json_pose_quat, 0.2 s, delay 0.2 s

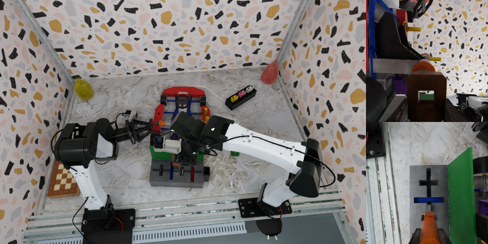R 153 26 191, 6 47 -88, 99 -13 -1, 19. L 334 132 117, 19 -98 0, 5 1 100, 36. Camera -157 17 910, 54 -3 -84, -8 -100 -2
{"right": {"position": [0.153, 0.026, 0.191], "rotation": [0.163, -0.731, -0.638, -0.181], "gripper": 0.019}, "left": {"position": [0.334, 0.132, 0.117], "rotation": [0.704, 0.703, 0.087, 0.051], "gripper": 0.036}}

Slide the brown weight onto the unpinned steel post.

{"right": {"rotation": [0.163, -0.731, -0.637, -0.180], "gripper": 0.005}, "left": {"position": [0.346, 0.132, 0.108], "rotation": [0.704, 0.702, 0.089, 0.061], "gripper": 0.025}}
